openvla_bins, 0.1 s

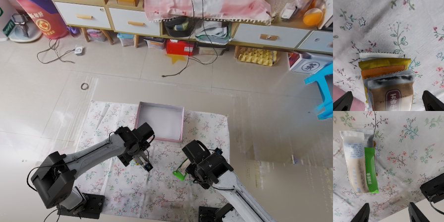R 128 260 743, -2 41 91, 73 63 -27, 54. L -147 201 862, -4 42 91, -74 60 -31, 93. Camera 920, 2 -41 -91

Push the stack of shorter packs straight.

128 128 128 128 128 128 144 128 129 130 128 128 128 255
